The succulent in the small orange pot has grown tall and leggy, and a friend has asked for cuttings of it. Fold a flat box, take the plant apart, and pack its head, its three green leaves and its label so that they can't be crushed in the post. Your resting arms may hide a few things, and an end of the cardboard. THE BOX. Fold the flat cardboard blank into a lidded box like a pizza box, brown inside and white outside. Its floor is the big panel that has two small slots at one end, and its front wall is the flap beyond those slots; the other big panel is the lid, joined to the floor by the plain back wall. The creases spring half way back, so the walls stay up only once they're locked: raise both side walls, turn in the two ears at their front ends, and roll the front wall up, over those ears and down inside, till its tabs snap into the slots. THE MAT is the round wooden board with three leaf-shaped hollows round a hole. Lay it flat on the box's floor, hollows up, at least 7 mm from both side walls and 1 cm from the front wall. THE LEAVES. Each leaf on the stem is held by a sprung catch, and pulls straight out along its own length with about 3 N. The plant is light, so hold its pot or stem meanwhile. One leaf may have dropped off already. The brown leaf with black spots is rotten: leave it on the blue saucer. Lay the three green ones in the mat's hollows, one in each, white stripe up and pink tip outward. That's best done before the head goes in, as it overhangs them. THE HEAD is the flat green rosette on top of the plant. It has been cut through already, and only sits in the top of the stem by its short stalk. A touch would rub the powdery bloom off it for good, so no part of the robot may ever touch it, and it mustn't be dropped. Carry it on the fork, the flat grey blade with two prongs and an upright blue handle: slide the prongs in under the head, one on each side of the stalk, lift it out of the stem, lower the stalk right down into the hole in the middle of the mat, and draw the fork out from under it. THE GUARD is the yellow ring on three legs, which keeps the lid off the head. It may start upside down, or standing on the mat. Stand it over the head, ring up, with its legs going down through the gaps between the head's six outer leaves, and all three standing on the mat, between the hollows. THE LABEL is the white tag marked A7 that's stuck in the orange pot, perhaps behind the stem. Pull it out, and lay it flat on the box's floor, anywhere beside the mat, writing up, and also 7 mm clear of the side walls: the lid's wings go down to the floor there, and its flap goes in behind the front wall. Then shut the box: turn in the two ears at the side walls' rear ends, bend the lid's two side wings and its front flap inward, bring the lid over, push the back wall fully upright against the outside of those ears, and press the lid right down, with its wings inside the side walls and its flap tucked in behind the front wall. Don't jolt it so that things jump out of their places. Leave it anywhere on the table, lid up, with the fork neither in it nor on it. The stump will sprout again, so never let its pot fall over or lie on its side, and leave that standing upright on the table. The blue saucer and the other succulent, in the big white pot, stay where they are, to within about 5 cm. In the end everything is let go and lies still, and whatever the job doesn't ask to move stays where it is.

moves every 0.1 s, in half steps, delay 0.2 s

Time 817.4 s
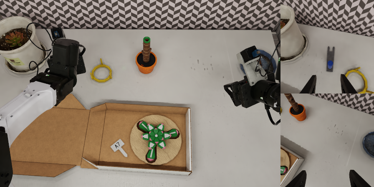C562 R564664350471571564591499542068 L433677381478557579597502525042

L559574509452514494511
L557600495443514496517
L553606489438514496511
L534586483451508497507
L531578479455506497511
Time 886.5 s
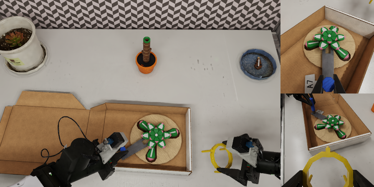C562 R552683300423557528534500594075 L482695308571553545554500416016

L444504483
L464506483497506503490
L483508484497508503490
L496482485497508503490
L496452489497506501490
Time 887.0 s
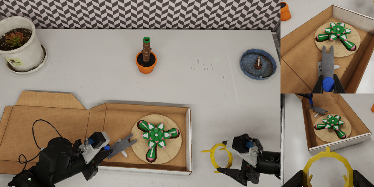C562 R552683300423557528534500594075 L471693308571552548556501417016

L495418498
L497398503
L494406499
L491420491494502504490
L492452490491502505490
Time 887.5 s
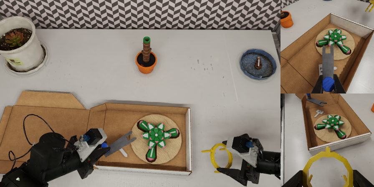C562 R552683300423557528534500594075 L470682308572551547554501416016

L493476490494502504490
L495496491494502504490
L496498494
L500488500
L501484503
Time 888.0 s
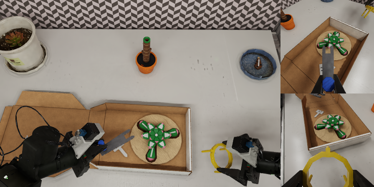C562 R552683300423557528534500594075 L469675307571555545554500416016

L503482503
L504484502
L502492501
hold
hold
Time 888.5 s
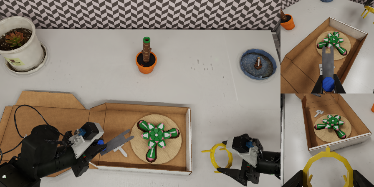C562 R552683300423557528534500594075 L469674307571555544553500415016

hold
R482480511499504497490 L489498528501490498490
R463460523499508497490 L477498555501478498490
R449442534497512497490 L469498578501470498490
R458448544494526495490 L468494589503468499490
R466466550488538492490 L468494593503466499490
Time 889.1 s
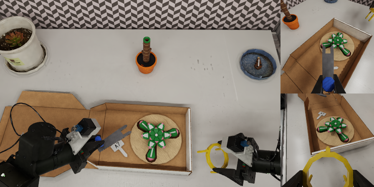C562 R547680300423558526532500595075 L466674311569554548558499419016

R475482550486546492490 L466492594505464498490
R479490552487550490490 L465486596506462496490
R482496553487554490490 L462488597506460496490
R484500554489554491490 L462488597505460498490
R485498557492554490490 L460490598505460498490
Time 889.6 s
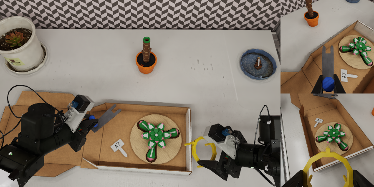C562 R537675303429564530543505590075 L460675327557556559573499431016

R484494559496554489490 L458490597505458498490
R483490561498552490490 L456490596505458498490
R482484564500554491490 L456492596505458498490
R480476568503554493490 L453492597505456498490
R476468568507552494490 L454494596504456500490
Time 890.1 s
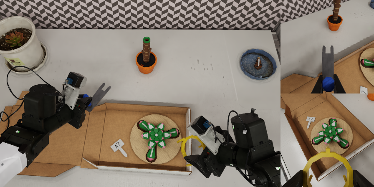C562 R531678305443574535561510578075 L454675343543557570586499448016

R473464569509552495490 L452494595504456500490
R471460568511552496490 L452494595504456500490
R469460567511552496490 L450496591504456500490
R471464564508552497490 L448498591503454499490
R470466561508552497490 L448500591503454499490
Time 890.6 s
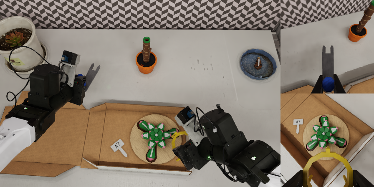C562 R525680309460583539578509562075 L447674361527557578595500468016

R472468556506550496490 L448502591503454499490
R471472553504548495490 L447506588502454501490
R472472551504548495490 L446508585500454500490
R471474548504546495490 L445510583500454500490
R468476547502548495490 L444530575497454501490
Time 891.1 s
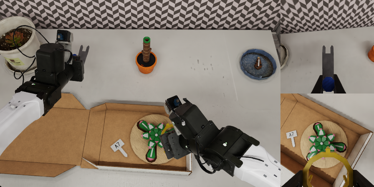C562 R518679315475587541590506543075 L440673379509555583599500489016

R466478546501550494490 L444550569496456500490
R472478542502544495490 L453558549495464502490
R478492538503544493490 L464578525495472502490
R482504536503542493490 L475586506497480503490
R482506534505536494490 L481574502499486502490
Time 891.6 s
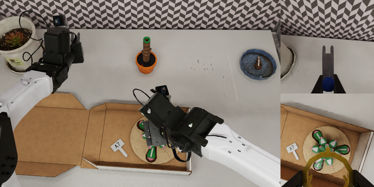C562 R511678319490591539598502522075 L434677393493556583600499509016

R490518531508526497490 L484590497499488502490
R497526525512518499490 L486602498499490502490
R499520526514512502490 L486586498501490503490
R497536525515508500490 L486574498501490503490
R494546528514506502490 L486554498502490501490
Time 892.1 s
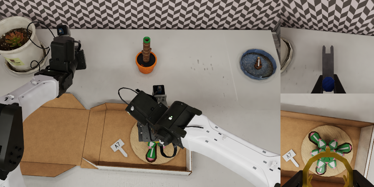C562 R509683320499593535600498507075 L433690394490557582599500512016

R491534529516506503490 L485546500504490502490
R490516531516506503490 L485554495502490501490
R488496532518506504490 L484554493499490502490
R489492530516506503490 L483546490497490503490
R492492527514506502490 L484534491497490501490
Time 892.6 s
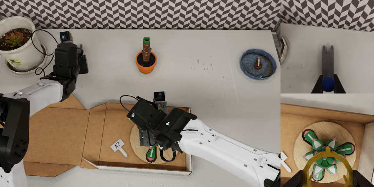C562 R509691320500594535600497507075 L433696395490555583599499512016

R492492527514506502490 L484528491499490502490
R494494523513504501490 L484528491499490502525
R496494518509502500490 L483530488497490503525
R498496510 L485530489495492502519
R498498504 L489526491495494502500
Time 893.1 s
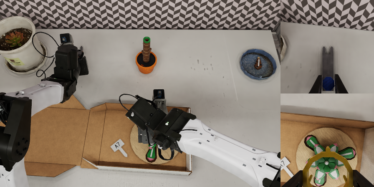C562 R508690323500592540600498504075 L432698395489554583599499513030

L494518493
L497508497
L504484476
L511466452
L513436442
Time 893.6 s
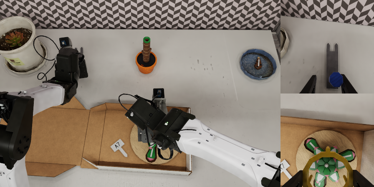C562 R508690323501591542600497504075 L431702393486556582599501517039

L515398452505502498500
L521388472510502498500
L517406477507502499500
L514436480
L511450481
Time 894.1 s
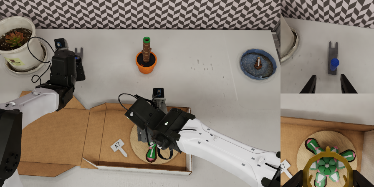C562 R508690324500591542600498504075 L431692386485555582598500518039

L511448485
L514438493
L514432498505504498500
L516432499505504498500
L514436498505504498500
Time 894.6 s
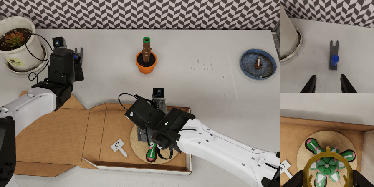C562 R508690324500591542600498504075 L430689383484558580598502519039

L516436499505504498500
L517438497505504498500
L516442499505504498500
L516448499507504499500
L513452500507504499500
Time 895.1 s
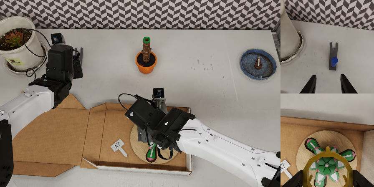C562 R508690324501591542600497504075 L430685382484558580598502519039

L513454500507504499500
L513454500507504499500
L513454500507504499500
L513456501507504499500
L510468502505502498500
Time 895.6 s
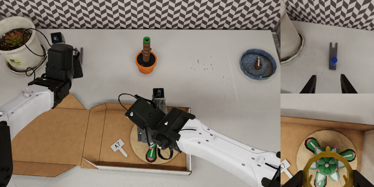C562 R508690323500591541600498504075 L431683382484558580598502519039

L504488500
L501506498
L499512497
L501508498
L500508500
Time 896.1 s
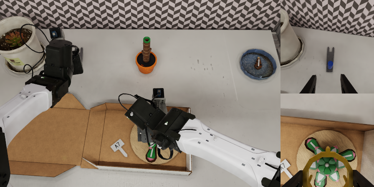C562 R508690323500591541600498504075 L432677382485555582598500518039

L500508500
L500508500
L500508500
L500506500
L500506500
L500506500
L500506500
L500506500
L500506500
L500506500
L500506500
L500506500
R500504500499498502490 L500506500
R498508499500496500490 L500506500
R498514499502494501490 L500506500
R498518499502492501490 L500504500
R501518498500492500490
R502514496498494499490
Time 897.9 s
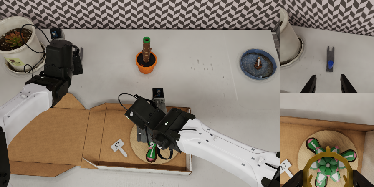C562 R508690324499591542600498505075 L432678382485556582598500518039

R503510497
R503510497
R505510498
R505510498
R505508498
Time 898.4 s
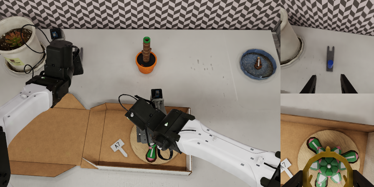C562 R507691323498591541600499507075 L432678382485556582598500517039

R505506498
hold
hold
hold
hold
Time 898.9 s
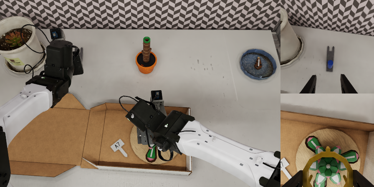C562 R508692323498591541600498509075 L432678382485556582598500517039

hold
R500504500
R500510500
R500514500
R499518502
R499518502
R498520504
R498518504
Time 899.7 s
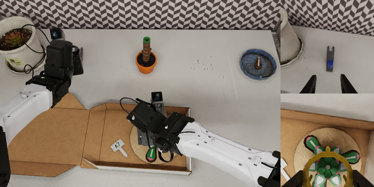C562 R508694323498591541600498509075 L432678382485556582598500517039

R497518503
R497522501
R500520500
R500516500
R499510502
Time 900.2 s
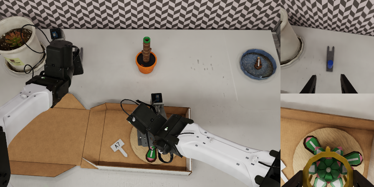C562 R508696323497591542600499509075 L432678382485556582598500517039

R499508502
R499508502
R500508500
R500508500
R500504500
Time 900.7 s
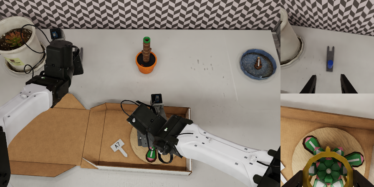C562 R508697323497591542600499509075 L432678382485556582598500517039

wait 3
R500500500
R500502500
hold
hold
R500502500500500500516
R500504500500500500516
R501504498500500500513
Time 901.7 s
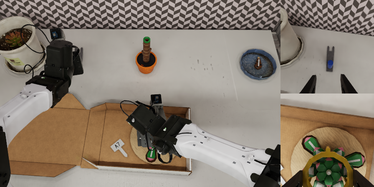C562 R507698323498591541600499509076 L432678382485556582598500517039

R503502499
hold
hold
hold
hold
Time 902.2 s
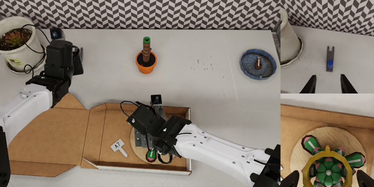C562 R508699323498591541600498509090 L432678382485556582598500517039

R500484500
R500468500
R500450500
R497432503
R496408505
R499390502
R501378498
R507376494
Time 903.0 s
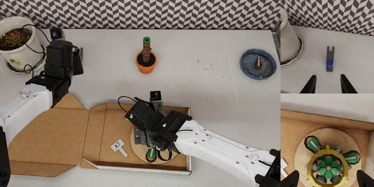C562 R507692323499592540600497509090 L432678382485556582598500517039

R511412490
R515448487
R516474485
R511480490
R505476494
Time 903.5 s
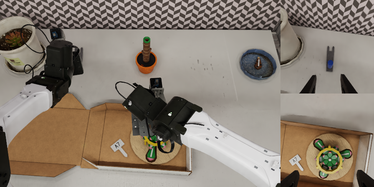C562 R506677324498591541600498509090 L432678382485556582598500517039

R501476498
R497478501505500504500
R497486503
R498496504
hold
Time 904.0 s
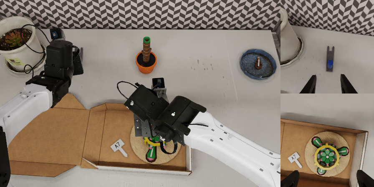C562 R508675323498591541600498509090 L432678382485556582598500517039

hold
R479502503504486502500 L494500484494490493500
R459504503506470505500 L488498468487478485500
R440506506509458509500 L482496452480468480500
R428510503508450510500 L479484444478460477500
R427516497508446510495 L478466442480458476506
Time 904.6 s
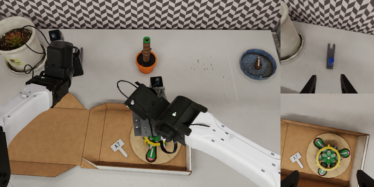C562 R506674324495590543599499514090 L432681380484560578597497522039

R425518496508444510495 L476460441480456476506
R423518496508444510495 L473466435479456477505
R418518496510442511500 L472474432476454476500
R418520498508442510500 L471480428475454478500
R418528496509442509500 L470478427475454478500
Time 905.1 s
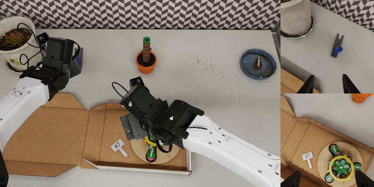C562 R495673325476587544591504542085 L429679372478573565588487545046

R417532495507442508500 L472478426473456477500
R417532495507440508500 L473478424473456477500
R415530494509440509494 L471480423472456474505
R414524496510440511494 L471484423472456474505
R413516498511442514495 L473486420470456473505
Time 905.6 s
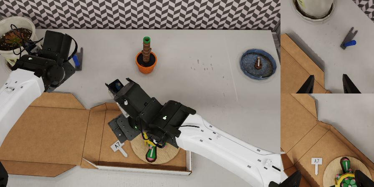C562 R483675326459583538573504568083 L427677362475584548571483568047

R410508499510442516500 L475486420470456473500
R412506500510442516500 L477486419469458473500
R414506500510440516500 L477488419468458474500
R416512497510440516500 L480488418468458474500
R418514496509440515500 L485492418466460473500
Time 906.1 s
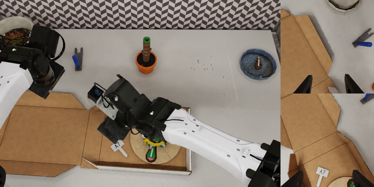C562 R470677326445579527547503588077 L422675352480593530548482586053

R441514495506456511500 L489494433472470480500
R447514496506460511494 L491494439473474481506
R452514494504462511494 L493494442474476484506
R449514496504464511500 L491494443476476485500
R460518495501470507500 L492494450479480488500
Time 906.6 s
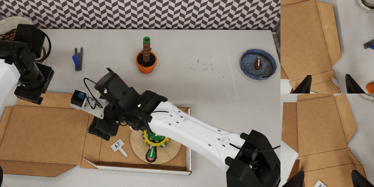C562 R459677326435574514521500598073 L420673344489598516527488595057

R476522491500478504500 L493494453479484488500
R486522492497486503500 L494492455481484489500
R490522493495490502500 L494490455481484489500
R490522493495492502500 L494490455480484491500
R489522495495494502500 L494490455480484491500
